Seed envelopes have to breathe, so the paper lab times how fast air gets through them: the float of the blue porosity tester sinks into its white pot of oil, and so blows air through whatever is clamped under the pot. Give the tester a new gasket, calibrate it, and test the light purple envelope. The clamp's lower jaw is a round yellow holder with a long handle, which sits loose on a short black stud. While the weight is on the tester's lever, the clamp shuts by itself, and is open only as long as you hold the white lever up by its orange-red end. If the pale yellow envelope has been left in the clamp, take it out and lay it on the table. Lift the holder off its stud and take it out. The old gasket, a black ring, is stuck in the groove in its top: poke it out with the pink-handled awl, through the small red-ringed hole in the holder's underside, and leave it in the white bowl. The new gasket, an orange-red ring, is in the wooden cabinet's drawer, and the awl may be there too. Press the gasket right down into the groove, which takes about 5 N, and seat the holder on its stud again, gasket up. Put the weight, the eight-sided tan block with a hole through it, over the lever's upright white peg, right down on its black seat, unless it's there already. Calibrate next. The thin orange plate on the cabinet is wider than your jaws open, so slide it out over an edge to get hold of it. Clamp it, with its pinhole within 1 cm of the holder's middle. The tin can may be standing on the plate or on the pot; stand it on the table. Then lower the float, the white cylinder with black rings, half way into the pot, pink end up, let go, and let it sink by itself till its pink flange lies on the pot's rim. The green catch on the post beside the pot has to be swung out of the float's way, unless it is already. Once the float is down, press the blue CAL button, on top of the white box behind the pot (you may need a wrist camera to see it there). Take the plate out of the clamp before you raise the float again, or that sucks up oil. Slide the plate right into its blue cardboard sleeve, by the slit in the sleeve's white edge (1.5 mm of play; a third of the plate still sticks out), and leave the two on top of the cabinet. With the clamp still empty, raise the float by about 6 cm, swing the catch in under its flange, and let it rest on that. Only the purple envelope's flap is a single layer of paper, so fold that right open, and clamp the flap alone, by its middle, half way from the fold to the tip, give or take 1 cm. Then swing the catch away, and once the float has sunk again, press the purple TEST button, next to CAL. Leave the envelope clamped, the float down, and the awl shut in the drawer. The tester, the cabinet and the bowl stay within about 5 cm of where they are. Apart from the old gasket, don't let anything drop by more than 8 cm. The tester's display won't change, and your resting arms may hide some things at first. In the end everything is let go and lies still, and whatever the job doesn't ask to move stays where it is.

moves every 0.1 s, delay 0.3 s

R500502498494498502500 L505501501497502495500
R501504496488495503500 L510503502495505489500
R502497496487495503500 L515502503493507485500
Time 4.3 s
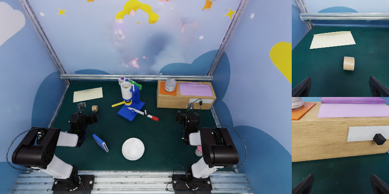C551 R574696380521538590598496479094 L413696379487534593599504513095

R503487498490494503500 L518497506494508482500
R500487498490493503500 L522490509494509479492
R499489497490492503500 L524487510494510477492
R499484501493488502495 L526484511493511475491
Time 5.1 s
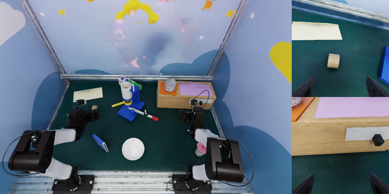C551 R577692379512553584599498487091 L420696382508546588597477503084

R522508506496493501500 L516498505494507485500
R521505509498494501480 L515497506494507485495
R525499514500495501480 L516493506495507485495
R533497519501497500489 L516488509496507484500
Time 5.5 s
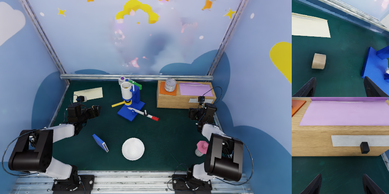C551 R588691382507556583600499492068 L426693384524549584591459498078

R528496515 L513488508497506487500
R516496524503499499500 L516488508496507484495
R508496534505499498500 L518487510494508480495
R505495531505500499500 L516489509495507484500
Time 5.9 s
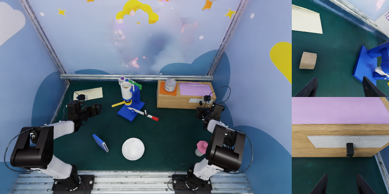C551 R598693385507558581600500492048 L429692385534550580585447496074

R502498530504500499500 L517486509495508482495
R501500530503501501500 L519485509495509480495
R502499524 L521483512494511476493
R501499513502500501500 L523481513494512475495
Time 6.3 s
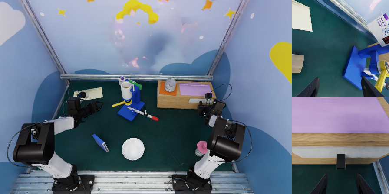C551 R601695392506558581600499493048 L433690388545547575576435495068

R501495505 L523475515497513475493
R501493505 L524468517500513475495
R501493505 L527467515501514475493
R501493505 L532468512501515475495
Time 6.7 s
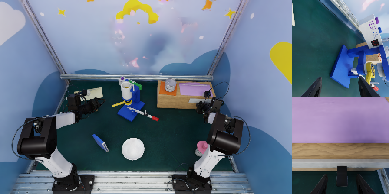C551 R601697397506558581600500493048 L437687392560542568561421495059

R501493505 L532480503498515476494
R501493505 L531490496496514478500
R501493505 L529496490494513480500
R501494504 L526499486494512481500
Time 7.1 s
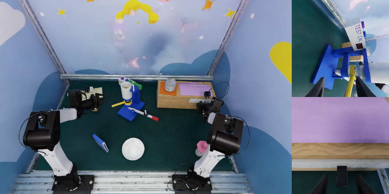C551 R601697397506558581600500493048 L442682396573529562543410493052

R500495503 L523500485495511483500
R500498502 L521499487496510484500
L520496489497509486495
L519495490498509487495
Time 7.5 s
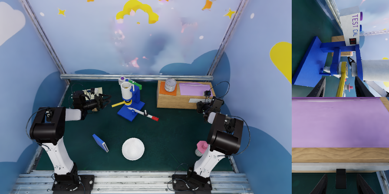C551 R602696397506557582600500493048 L450682395584517552521402497048

L517498492498507488500
L516502493498506490500
L518503495499502493500
L520501496500499495500
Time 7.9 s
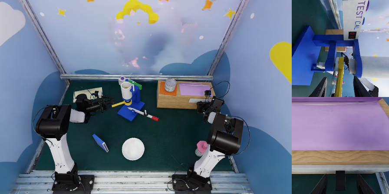C551 R602695398506556582600500492048 L455683393588508546508400502044

L516498497501499497500
L512497497
L509497497502500499500
L509498496
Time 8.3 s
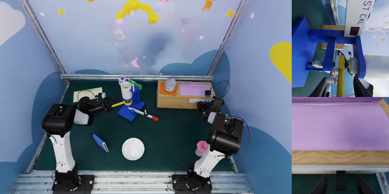C551 R602695398506556583600500493048 L459685391590503544501400505044

L511497495
L510496494502501500500
L509495494502502500500
L508493495503502500500
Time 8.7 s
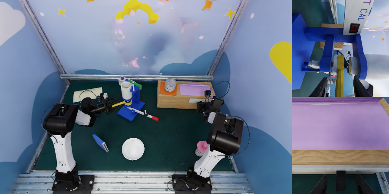C551 R601695398506556582600500493048 L463685391590502544500400504044

L505493498503501500500
L503494499503501500500
L502494499503501500500
L502494500503501500500
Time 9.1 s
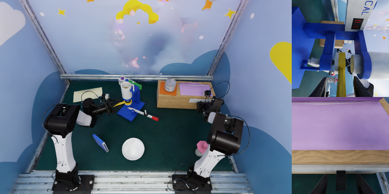C551 R601696398506556582600500493048 L465685389590503543500400505044

L502494500
L502494500503500500500
L502494500
L502494500
L502494500
L501494500
L500494500
L500494500
L500495500
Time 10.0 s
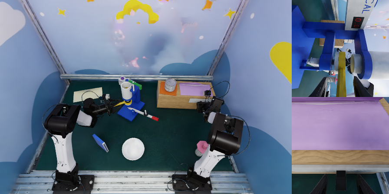C551 R601696398506556582600500493048 L466685389591502542500400505044

L500496500
hold
hold
hold
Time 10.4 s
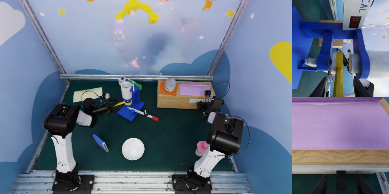C551 R601696398506556582600500493048 L466684389591502542500400503044

hold
R500500500500500500460 L500501500500500500460
R500500500500500500460 L500501500500500500460
R500500500500500500472 L500501500500500500478
R501500499499501499486 L500501500500500500488
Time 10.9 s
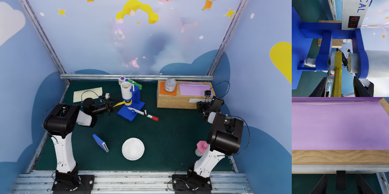C551 R601696398506556582600500493048 L466684389591501542500400503044

R501500500499501499486 L500501500500500500488
R501500500499501499486 L500501500500500500488
R497500485500498499490 L500499500
R492500471500495498490 L500498500501500500490
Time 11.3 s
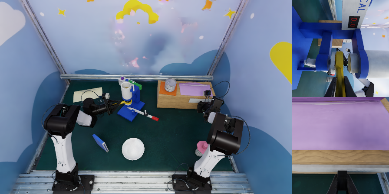C551 R601696398505556583600501494014 L466684389591501542500400503013

R490501465500494498490 L500497500
R488502460500493499490 L500496500502500499490
R488502460500493499490 L500494500
R487505459498494501490 L500494500
R487507462497494501490 L500495500
R486509467496494502490 L500496500
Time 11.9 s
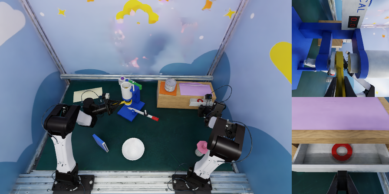C551 R601696390506556583600500493014 L466684389591501542500400502013

R489507470497496502490 L500496500
R491506473497497502490 L500496500
R492505476497497502490 L500497500
R493505479498498501490 L500498500
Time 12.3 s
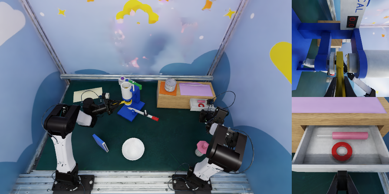C551 R600696380506556583600500493014 L466683389591501542500400501013

R494504480 L500498500
R494504483
R496502489499499501490
R498500494500500501490
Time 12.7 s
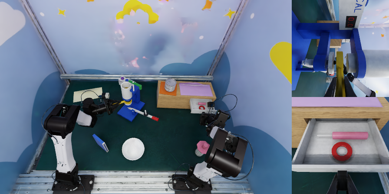C551 R600696375506556582600500493014 L466683389591500542500400501013

R499499496
R499499496
R499499496
R499499496
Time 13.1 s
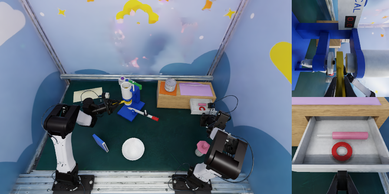C551 R600696374506556582600500493014 L466682389591500542499400501013

R499499496
R499499496
R499499496
R499499496
R499499497
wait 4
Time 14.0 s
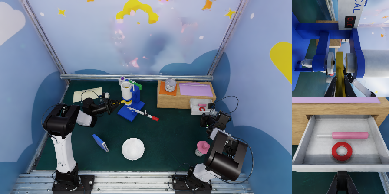C551 R600696373506557582600500493014 L466682389591500542499400501013

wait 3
R499499501501500500522 L487500506501497500490
R499499501501500500522 L475499512501494500490
R501496500498506503519 L463500514500491501490
R503494498495511506500 L455501516499490501490
R506492497492515508500 L457503504496494502490
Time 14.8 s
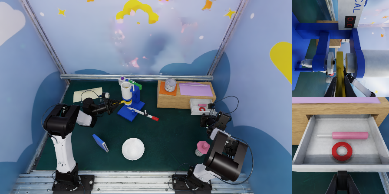C551 R600695373505557582600500493016 L466682389591500542499400501013

R509490497491518509500 L462506492492500503490
R507488497491518509500 L477497477492505503490
R505488494490517509500 L490488466492508502490
R503490493491515508500 L499486465494509501490
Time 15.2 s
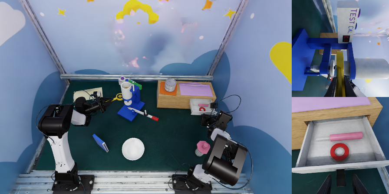C551 R601692372508558581598508485035 L452681394585501552500400501013

R504484495492517508500 L502484464494509501490
R504481496492519509500 L500485466493507501490
R505487501490520511500 L504485464492502502490
R506496504488521513500 L507483465493498503490
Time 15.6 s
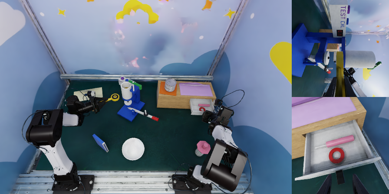C551 R602686371513562577595515472035 L447674387587503550502400503013

R505507502488517510500 L507493475493497502490
R504515501487517510500 L512504477491493502490
R503514501487517510500 L516514475488488502490
R504508504489515508500 L515517475487488501490
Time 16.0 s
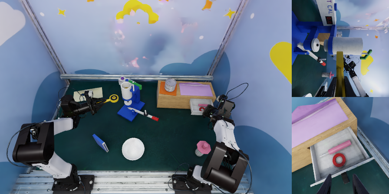C551 R602678373517567572586526455035 L449662375588504547504400502013

R505504506490515507500 L516511475490488502490
R504505505490515508500 L516512478492488502490
R504506504490515507500 L517518478491489502490
R503506505489516509496 L518518476492489503490
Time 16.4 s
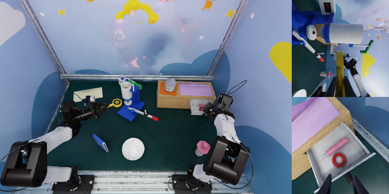C551 R603680375518575564575532442035 L455660365585508553505400506013

R503506506488518510500 L517516477493488504490
R503507504489514507500 L510515486494489503490
R503508503488516508500 L508514487494488503490
R502509502487517509500 L509516488494487504490
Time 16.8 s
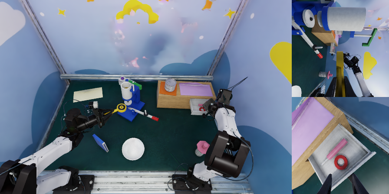C551 R603678377518580558563536431033 L464659355581510557507401508013

R503507506486519511500 L514514481495487504490
R502507506486520512500 L514510480497487503490
R500508504485521513500 L509510484498484502490
R498509503484520514500 L506512487498482502490
